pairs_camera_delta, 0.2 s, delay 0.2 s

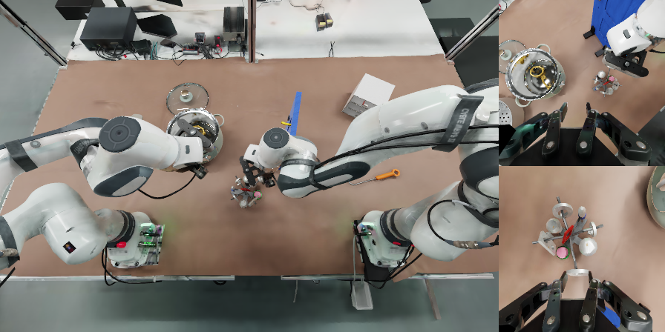R 59 49 880, -5 37 93, -40 -86 32, 44. L -173 3 688, 16 16 97, 75 62 -23, 43. Camera 935, -1 -35 -94

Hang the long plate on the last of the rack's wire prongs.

R: position x=-10 y=+10 z=+4 grip=-40 | L: position x=+0 y=+0 z=+0 grip=+1
